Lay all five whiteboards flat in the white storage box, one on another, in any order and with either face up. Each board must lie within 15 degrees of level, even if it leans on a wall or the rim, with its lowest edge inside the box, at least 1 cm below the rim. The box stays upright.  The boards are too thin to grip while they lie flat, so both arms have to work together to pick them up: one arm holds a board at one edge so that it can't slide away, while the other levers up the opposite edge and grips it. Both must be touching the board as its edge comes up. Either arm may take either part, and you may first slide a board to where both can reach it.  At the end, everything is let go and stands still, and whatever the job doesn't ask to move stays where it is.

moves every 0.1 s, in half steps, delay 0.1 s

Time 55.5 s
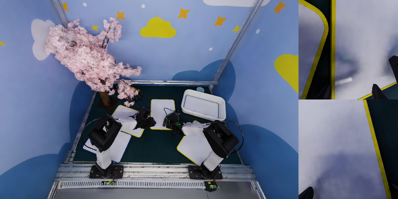C551 R551722367498582557596517479097 L515719364553578533583444497056

R433412510479468559500 L511522474488506502500
R436402515486468564500 L510522472488506502500
R440394520497468567500 L511522474488506502500
R444388527504466568500 L510522472488506502500
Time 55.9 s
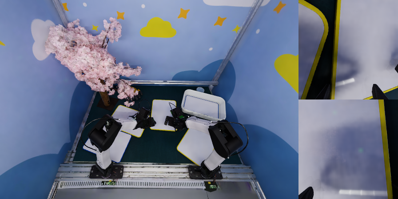C551 R551719364478590537592532476097 L515719364553578533583444497056

R450390530513466568490 L509522475488506502500
R457394534519468567490 L508522476488506504500
R461400538525468566478 L506522477488506504500
R464408539530470566483 L505522479488504504500
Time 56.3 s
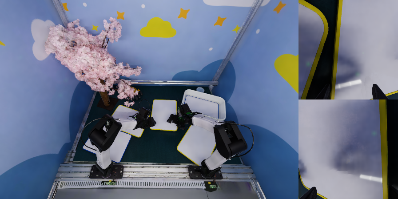C551 R552715363457586528583550475080 L515719364553578533583444497056

R463414537533468568472 L503520480490504503500
R460414539540468572481 L502520483491502505500
R460416541543468574471 L500516487491502505500
R458416540544468576480 L498512492494500505500
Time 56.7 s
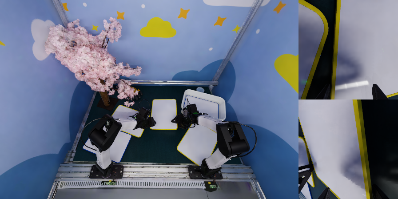C551 R555713363437573527568568474044 L515719364553578533583444497056

R463422537545470573470 L489504497496500505500
R476428535546474566480 L481496503500498504500
R485436535544480554476 L472482499
R492452531538486539483 L465470498
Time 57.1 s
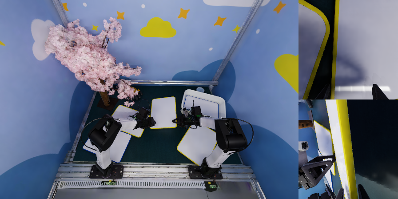C551 R551708365414544525542590489011 L514719365553578533583444498056

R500468527527494522490 L468468494
R507488517514500510494 L480456497
R504482516514500506494 L496446500504504500500
R502480517513500502494 L502438504508504498500
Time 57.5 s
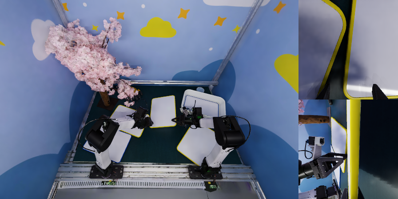C551 R550707365410536526535593494007 L509719363550581530585448502056

R502480517514500502494 L506432511511504494500
R502480517514500502494 L509428518512504494500
R504482516514500502494 L515424524514504493500
R504484516513500500494 L516422526516504492500
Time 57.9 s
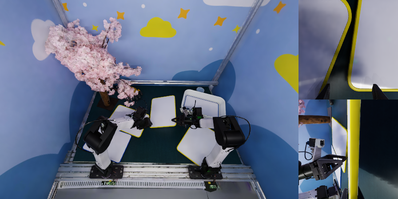C551 R550706366410535526535594494007 L507718361548583528586449504056

R503484514513500500494 L515424524516504492500
R503484514513500500494 L514430522516504492500
R500486513512500501494 L516436521516504492500
R499486512512498501494 L517438523518504491500
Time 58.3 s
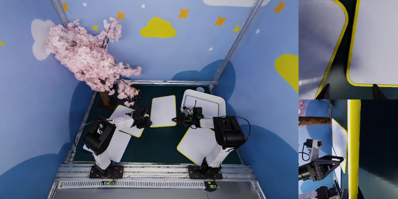C551 R551706366410535527535594494007 L507716362547583528586450504056

R498486510512498501494 L518438522518504491500
R498488505509498500494 L518438522518504491500
R498488505507498501494 L518438522518504491500
R497490504507498501494 L516446521516504492500
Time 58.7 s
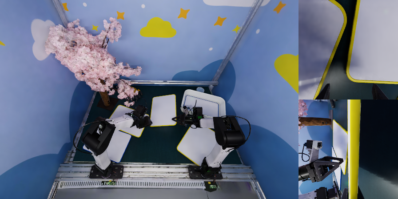C551 R551706367410534528535594496007 L507714362548583529586449503056

R497492504505498502494 L512466514511504494500
R498492501 L505490506
R498494501
R499496498
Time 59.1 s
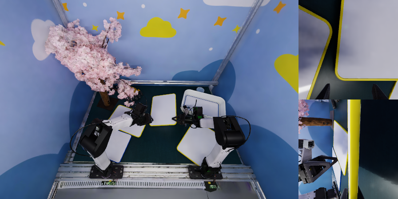C551 R551705368410534529535594498007 L509708364551579533584446498056

R499496498
R498498496
hold
hold
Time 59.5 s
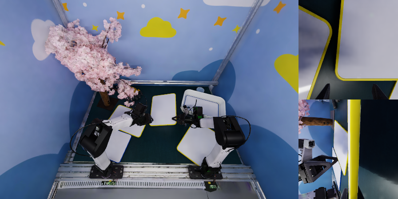C551 R551705368410533529534594498007 L509708364551579533584446498056

hold
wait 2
L500504500
R503478501499502498494 L478480493496488502500
R504456503499504498494 L459456486494476505500
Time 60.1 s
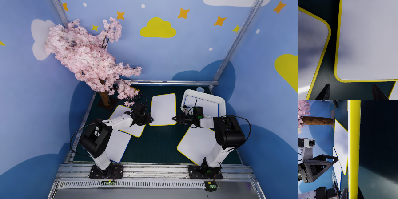C551 R550705368410533528534594498007 L509707364552579533584446498056

R514430510499518498494 L448454478490464507500
R524416519500530500494 L445454472491458509500
R526436520495532498494 L456476476491462509500
R535456524490542498494 L454496468489458513500
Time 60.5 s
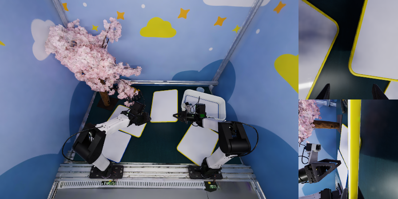C551 R552693369411531534533594501007 L504701363547580538584447509056

R542474528486550498494 L453506461487454514500
R548478531486558498494 L449510454485448515500
R552472538488562499494 L444516453485446515500
R554474544493564499494 L441524452484442517500
